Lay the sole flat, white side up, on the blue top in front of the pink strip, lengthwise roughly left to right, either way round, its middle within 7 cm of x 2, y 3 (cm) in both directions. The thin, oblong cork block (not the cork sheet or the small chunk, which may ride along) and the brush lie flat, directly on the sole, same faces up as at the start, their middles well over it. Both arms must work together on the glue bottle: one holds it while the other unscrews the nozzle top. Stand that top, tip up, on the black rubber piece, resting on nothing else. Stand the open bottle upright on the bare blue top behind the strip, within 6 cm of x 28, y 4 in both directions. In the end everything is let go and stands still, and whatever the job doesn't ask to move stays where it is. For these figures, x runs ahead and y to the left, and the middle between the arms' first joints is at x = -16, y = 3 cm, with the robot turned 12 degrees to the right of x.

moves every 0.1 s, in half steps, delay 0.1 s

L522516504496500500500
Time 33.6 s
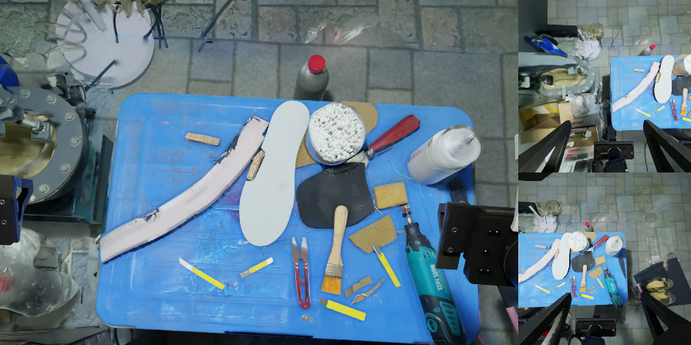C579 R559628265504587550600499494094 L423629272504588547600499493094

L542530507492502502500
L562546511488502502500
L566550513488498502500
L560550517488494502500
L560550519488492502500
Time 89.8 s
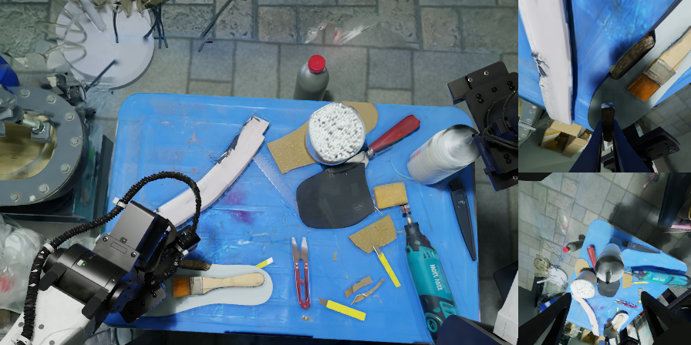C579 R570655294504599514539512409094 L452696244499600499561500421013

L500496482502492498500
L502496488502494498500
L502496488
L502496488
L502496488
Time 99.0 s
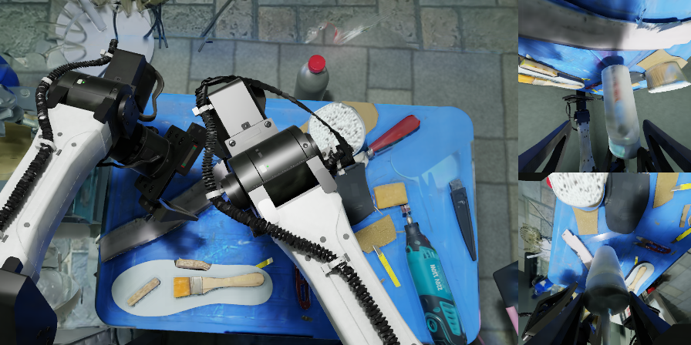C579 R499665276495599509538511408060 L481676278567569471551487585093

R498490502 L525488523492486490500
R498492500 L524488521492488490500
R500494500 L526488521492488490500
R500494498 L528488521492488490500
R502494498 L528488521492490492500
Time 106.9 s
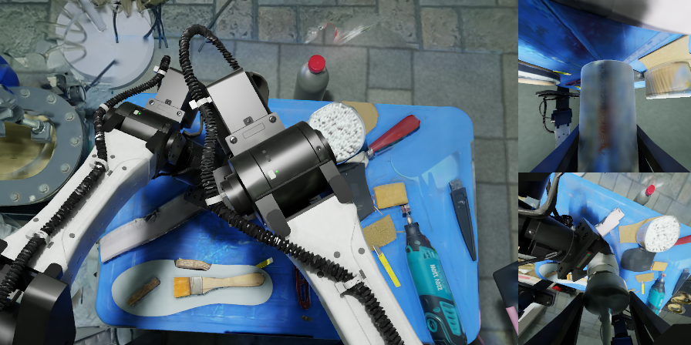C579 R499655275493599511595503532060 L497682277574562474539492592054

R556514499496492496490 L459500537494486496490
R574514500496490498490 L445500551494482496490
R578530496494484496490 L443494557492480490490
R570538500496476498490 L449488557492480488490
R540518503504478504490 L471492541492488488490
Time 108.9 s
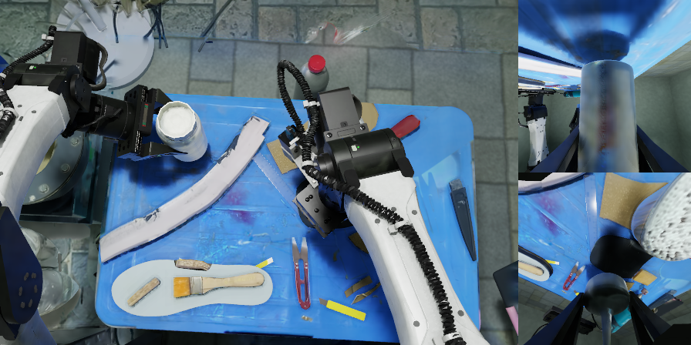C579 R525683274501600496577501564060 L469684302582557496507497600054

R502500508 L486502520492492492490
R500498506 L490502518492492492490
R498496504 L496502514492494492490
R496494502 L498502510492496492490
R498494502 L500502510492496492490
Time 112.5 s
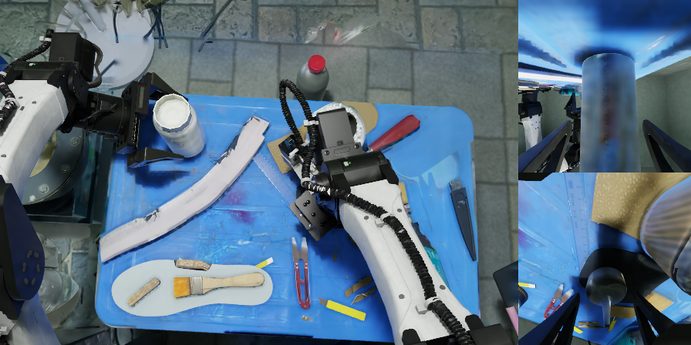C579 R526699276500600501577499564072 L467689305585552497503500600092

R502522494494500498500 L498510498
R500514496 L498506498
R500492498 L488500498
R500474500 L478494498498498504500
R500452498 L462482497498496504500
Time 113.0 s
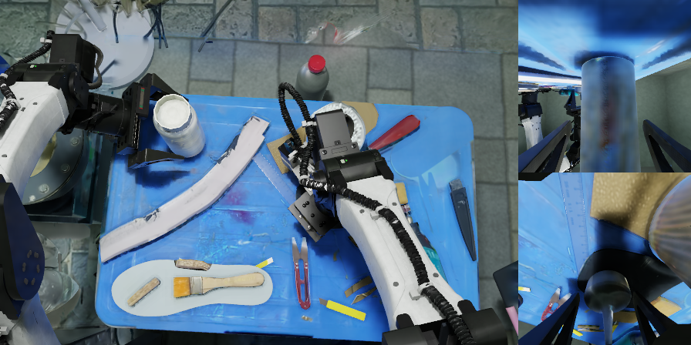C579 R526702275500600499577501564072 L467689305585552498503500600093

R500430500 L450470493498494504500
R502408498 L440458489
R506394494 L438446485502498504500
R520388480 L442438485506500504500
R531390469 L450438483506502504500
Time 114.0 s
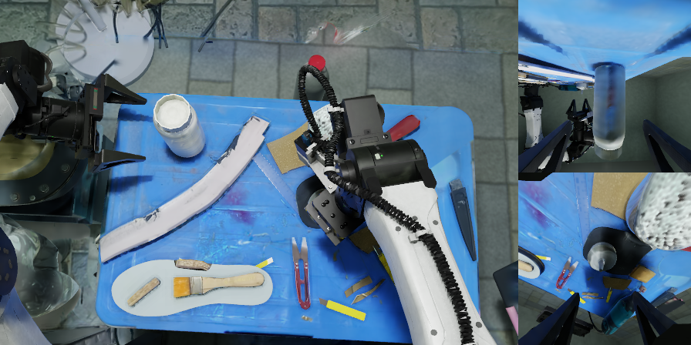C579 R531684272501600497577501563072 L452685304586551502495504600093

R518444480 L498460494508506506500
R514448482 L498464496508504506500
R512452482 L498478496504502504500
R514450484 L500494498
R514450484 L500504500
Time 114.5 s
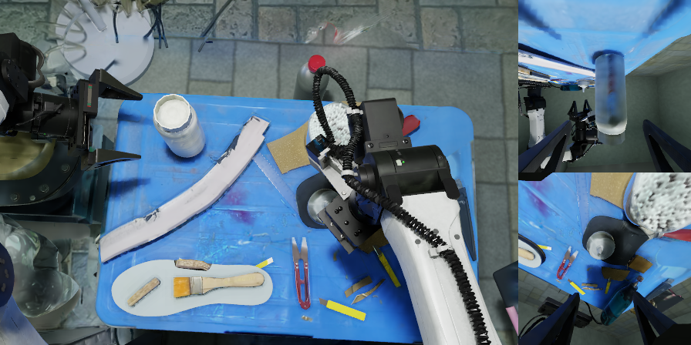C579 R535680270501600496577502564072 L451680303585553503497500600093

R514450484 L500506500
R514450484 L500508502
R510454486 L502508502
R506458488 L500506502
R504462490 L500506502
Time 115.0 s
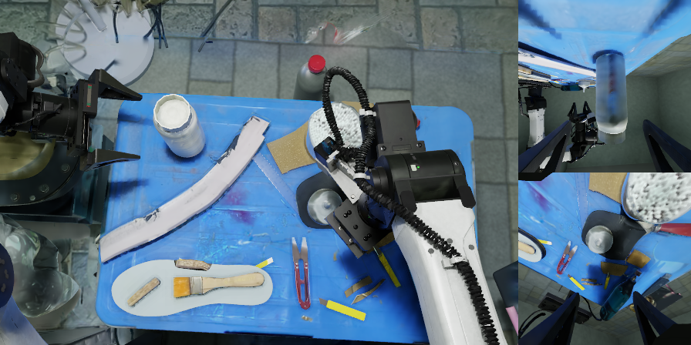C579 R537677268500600496577502564072 L451679303585553502497500600093

R504462492 L500506502
R504462492 L502506502
R504462492 L500506502
R502468494 L500506502
R502482494 L500506502
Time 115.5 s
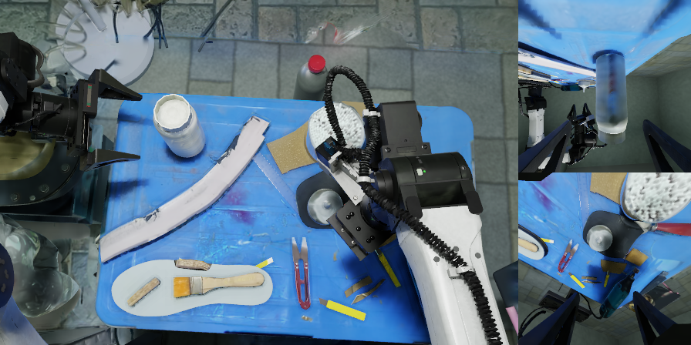C579 R537674268500600498577501564072 L451679303585553502497500600093

R502496496 L500506502
L500506502
L500506502
R500504502
R500504502
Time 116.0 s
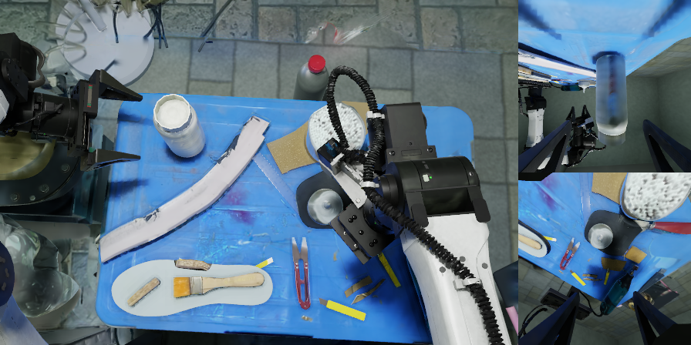C579 R537672267500600498577501564072 L451680303585553502497501600093

R500504502
R500504502
R500504502
R500504502
R500502502
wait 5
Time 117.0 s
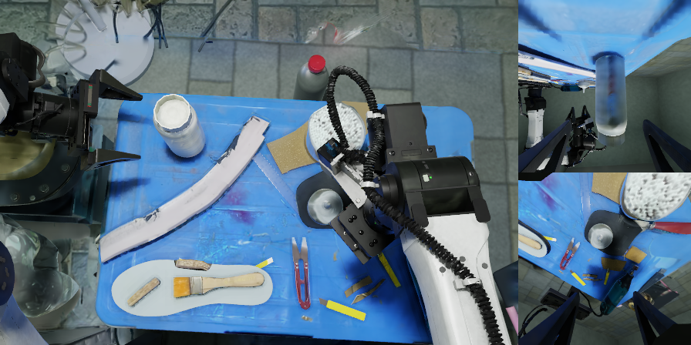C579 R537672267500600498577501564072 L451680303585553502497500600093

hold
hold
hold
hold
hold
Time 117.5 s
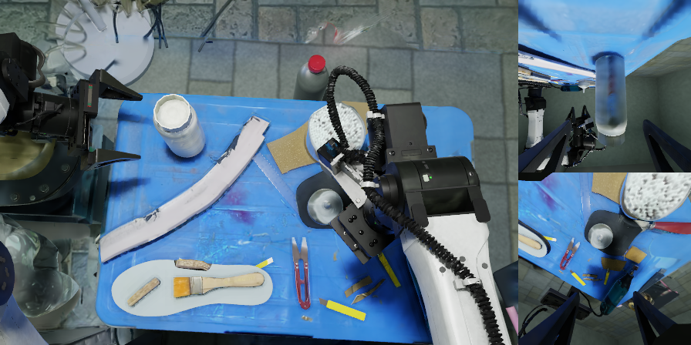C579 R537672267500600498577501564072 L451680303585553502497500600093

hold
hold
hold
hold
hold
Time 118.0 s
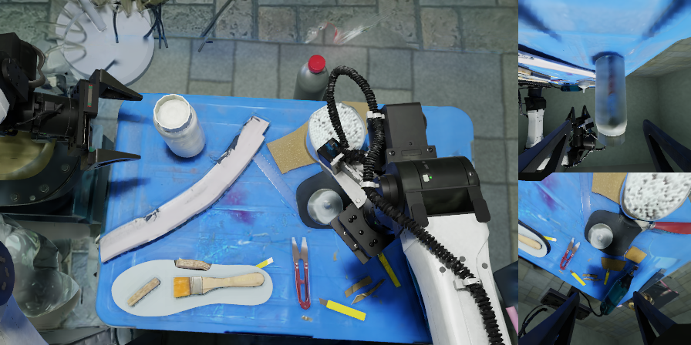C579 R537672267500600498577501564072 L451680303585553502497500600093

done
